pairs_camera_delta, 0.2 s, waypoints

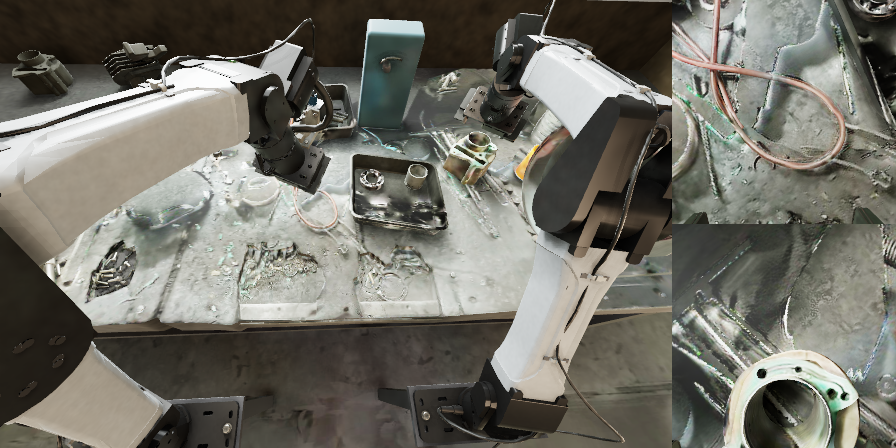R 342 -225 631, 27 5 96, 83 50 -26, 83. L -65 -88 515, 13 18 98, 91 38 -19, 67. Camera 538, 3 -50 -86

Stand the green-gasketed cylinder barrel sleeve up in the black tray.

R: position x=+3 y=+12 z=+18 rotation rx=-1.6 ry=+0.4 rz=-1.0 grip=-1 | L: position x=+0 y=+0 z=+0 grip=+1
